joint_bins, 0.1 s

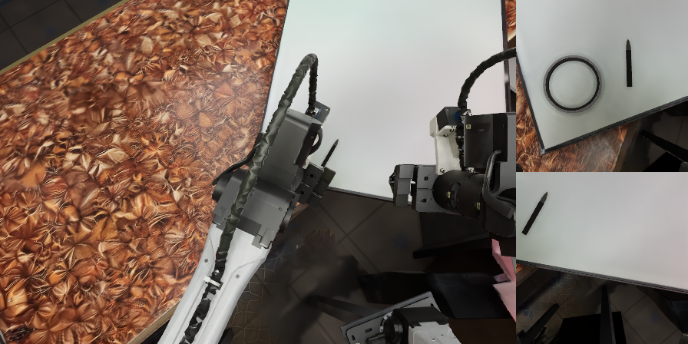R joints -16 67 75 -74 2 4, 240 -309 241, 39 -15 -91, -35 -93 0, 93. L joints -45 113 109 -51 3 5, 352 -133 214, 37 -45 -82, -78 -63 0, 93. Camera 182 -4 764, 30 -10 -95, -34 -94 -1

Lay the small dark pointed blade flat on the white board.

done
